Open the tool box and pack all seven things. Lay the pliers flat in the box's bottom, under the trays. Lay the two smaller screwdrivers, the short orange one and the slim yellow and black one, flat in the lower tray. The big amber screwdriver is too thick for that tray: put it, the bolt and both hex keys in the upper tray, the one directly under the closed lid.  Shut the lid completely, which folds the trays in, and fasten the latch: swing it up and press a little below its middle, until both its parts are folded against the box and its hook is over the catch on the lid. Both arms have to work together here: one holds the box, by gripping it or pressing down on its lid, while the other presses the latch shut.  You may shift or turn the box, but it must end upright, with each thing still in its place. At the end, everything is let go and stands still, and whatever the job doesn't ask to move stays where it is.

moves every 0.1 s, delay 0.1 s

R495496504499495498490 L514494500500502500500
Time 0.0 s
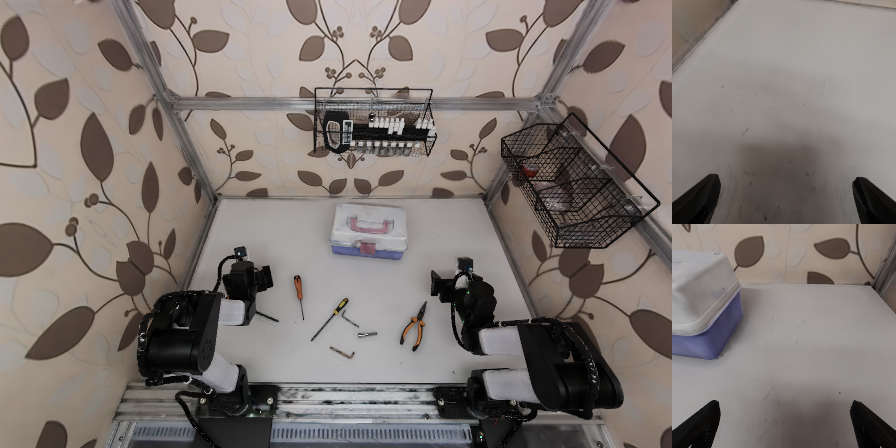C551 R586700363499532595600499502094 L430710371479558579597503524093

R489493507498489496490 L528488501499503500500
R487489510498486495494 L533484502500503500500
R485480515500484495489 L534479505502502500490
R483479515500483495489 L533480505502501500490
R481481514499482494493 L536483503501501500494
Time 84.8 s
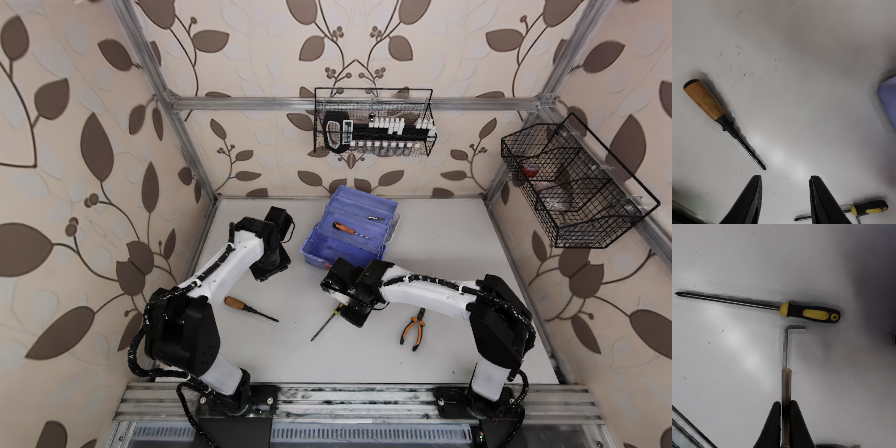C551 R512702332487598513552496585006 L452687356484597519585504552033

R513491536506498494500
R515496534506497493500 L507502498500505500500
R516498534505497491500 L515504497501511500500
R516494542506497492500 L521506495501515500500
R514496536505498493500 L516506495501512500500
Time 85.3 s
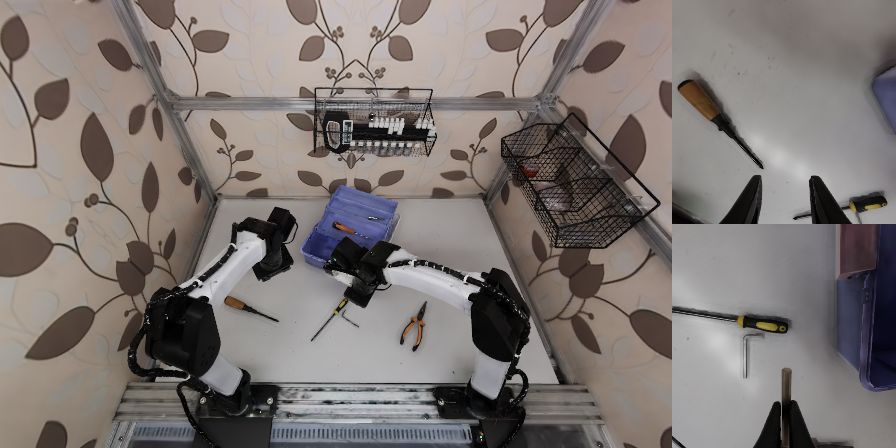C551 R515697344489597520551489585006 L455687356485597520588504548033

R515495536506498493500 L514507493501513500500
R515495536505497492500 L515506493501514500500
R516493542506497492500 L520506492502517500500
R514496535505498493500 L515503494502514499500
R516497535505498492500 L515503495502514499500
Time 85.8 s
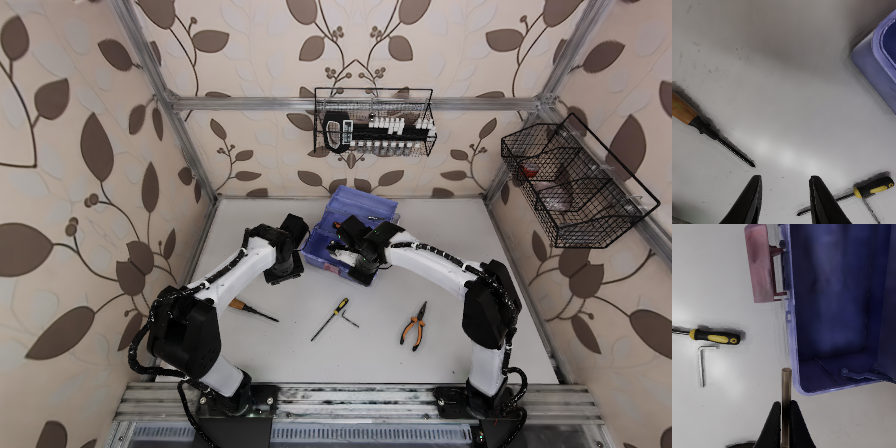C551 R519692358492596527549481585006 L463690354488597522595504532033

R516496536505497492500 L516503495502515499500
R516494543506498492500 L519504493503517499500
R515497535505499493500 L515503493502514499500
R516497535505499493500 L515503494503514499505
R516497536505498492500 L518502495503515499505
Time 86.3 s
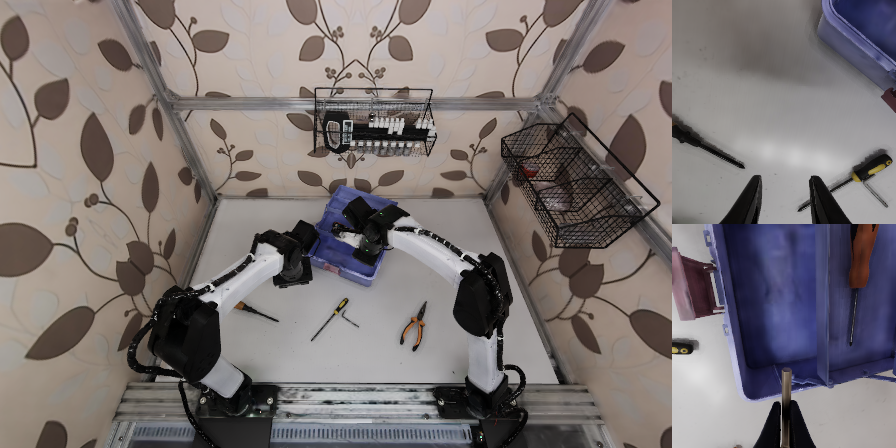C551 R523688371495594533548473584006 L470692352493597525599503515034

R516495542506498492500 L521504493503518499500
R519495548507498492500 L524504492503520499500
R521497548508498492500 L525506493503521499500
R518500542507498492500 L522505494503519499500
R517500543507498492500 L524506494503520499500
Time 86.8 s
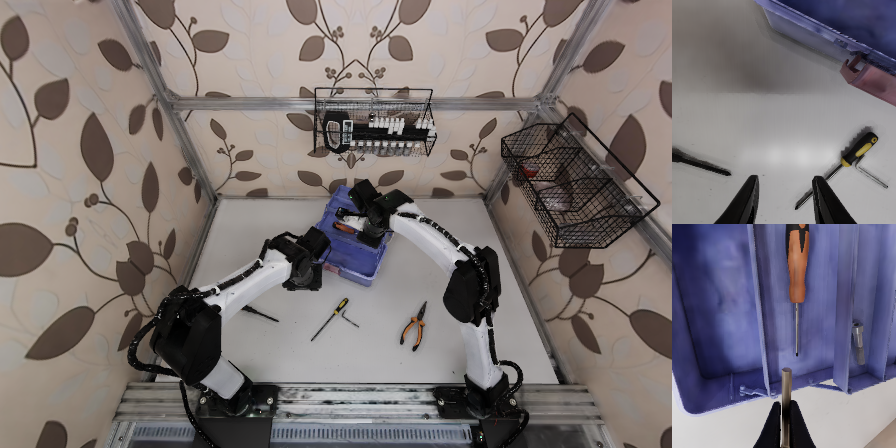C551 R528683387499591542544463582006 L480694349500596528600502491038

R516499546508498492500 L524508494502521499500
R515499542507499493500 L522509494502519499500
R518500543507499493500 L524511494502520500500
R519500545507499493500 L525513493501521500500
R517501540507499493500 L523512494501519500500
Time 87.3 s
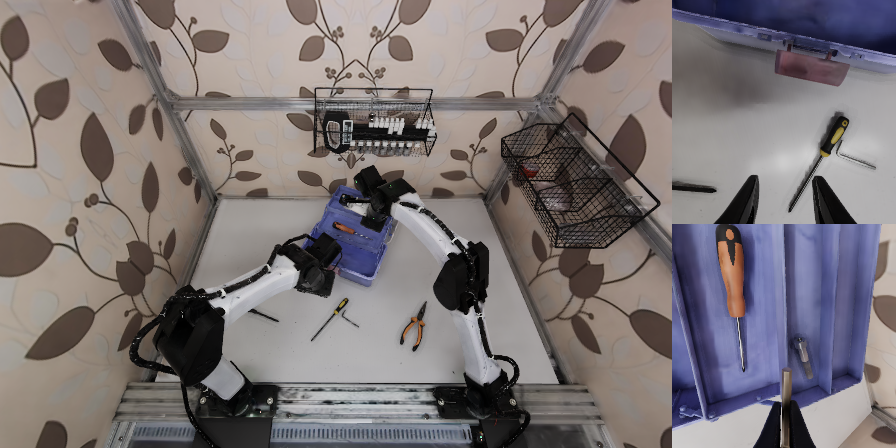C551 R531680401501587549541455579006 L489695348508595530596502470038

R516512531503500492500 L526512494502521500500
R513520521499500492500 L528512494502522500500
R509520515499500494500 L523511495502519500500
R509517510499501495500 L521511496502517499500
R510512506499501495500 L519510498502515498500
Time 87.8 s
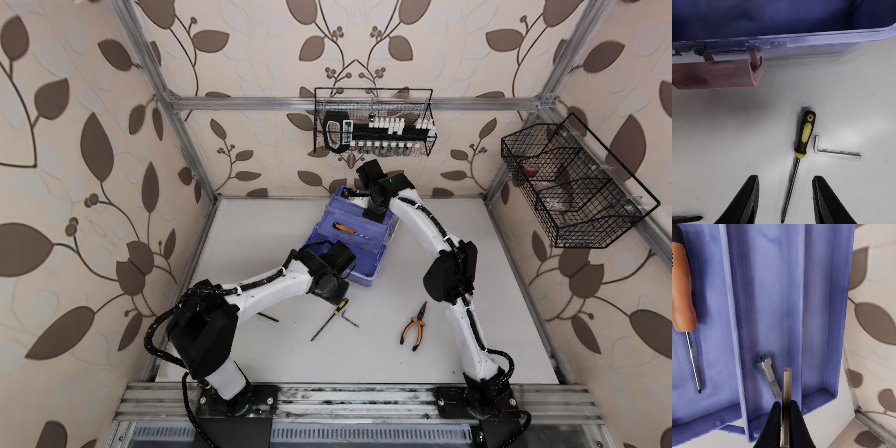C551 R533682410503585552538451578006 L498699345514595527586502449038

R510510506500501496500 L518510498502515499500
R510510507500502496500 L513510498501511499500
R509509507500502497500 L508511499501508499500
R509509507500502497500 L505510500502505499500
R509509507500502497500 L503513499501504499500
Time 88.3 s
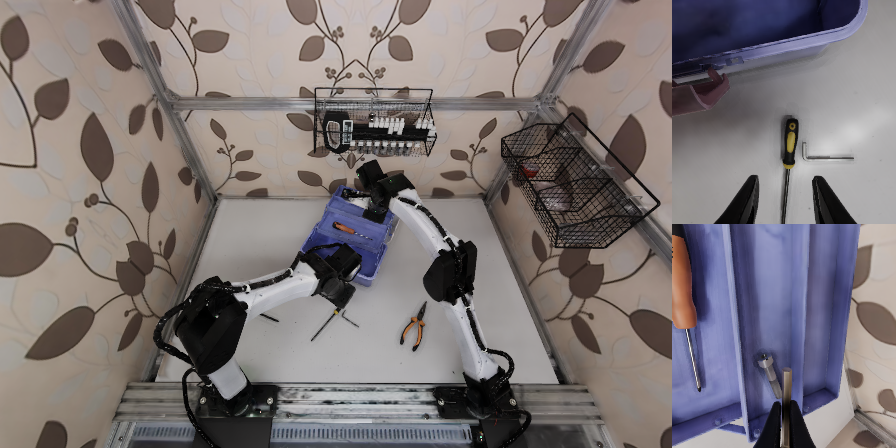C551 R533683410504586552537451579006 L503701344518595527579503438038

R509509507500502497500 L502515498500503500500
R509509508500502497500 L501515499
R509509508500502497500 L502515499
R508508508501502497500 L501513498
R508508508501502497500 L501510498
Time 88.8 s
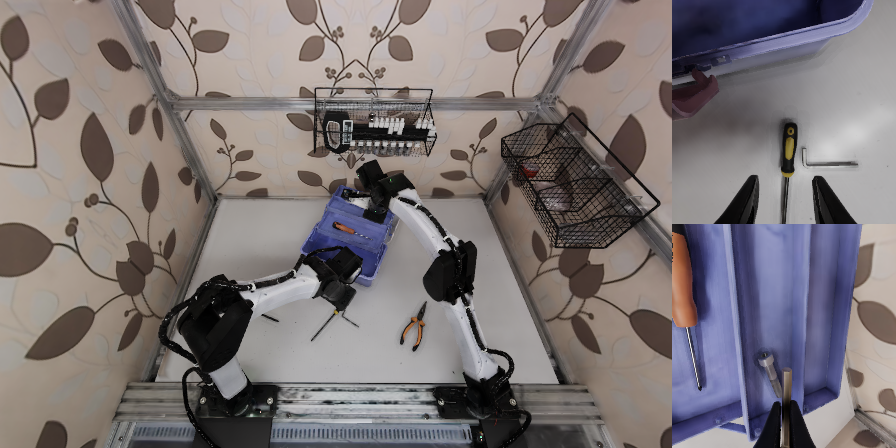C551 R533683410504586551537451579006 L503705344518595527578503437038

R508508508501502497500 L501507499
R508509508501502497500 L501505499
R508508508501502497500 L500505498
R508508508501502497500 L500506498
R508508508501502497500 L500505498
R508508508501502497500 L500505498
R508509508501502497500 L500506498
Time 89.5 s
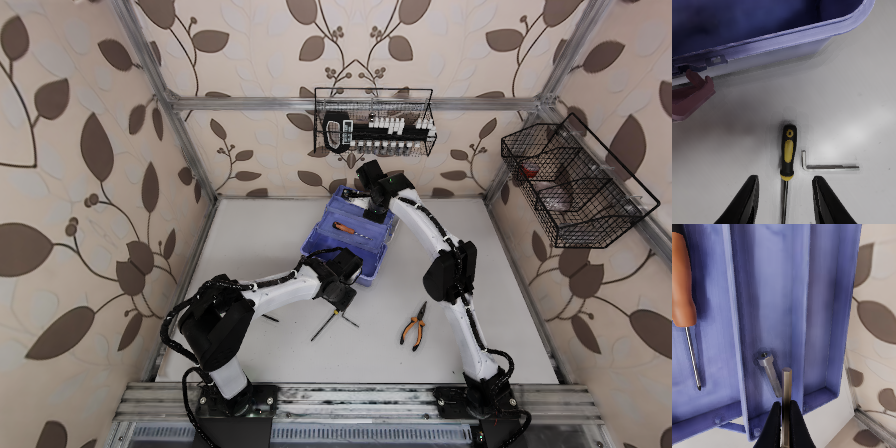C551 R533683410504586551537451579006 L504705344518594527578503437038

R507508507 L500506498
R504508506 L500506498
R502507505 L499506498
R501507504 L499505498
R501507504 L499505498
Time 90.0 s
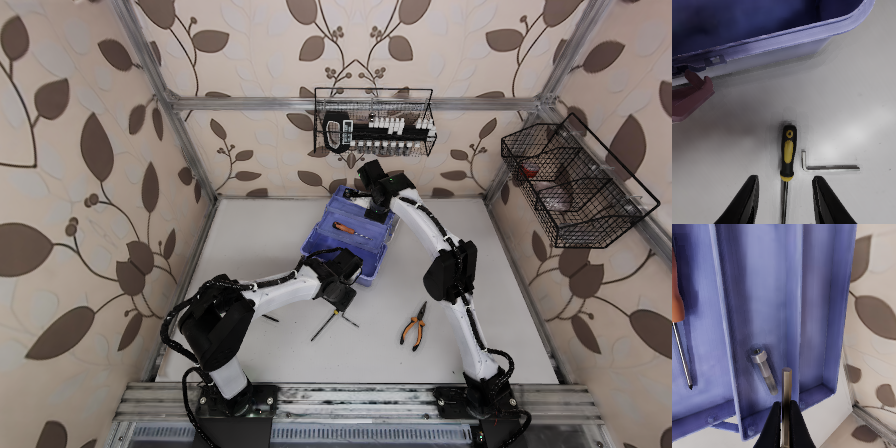C551 R535683411506585552537450578006 L504706344518594527578503437038

R501507504 L500504499
R501508504 L500503499
R501508504 L500504498
R501508504 L499504498
R501507504 L499504498
R501507504 L499504498
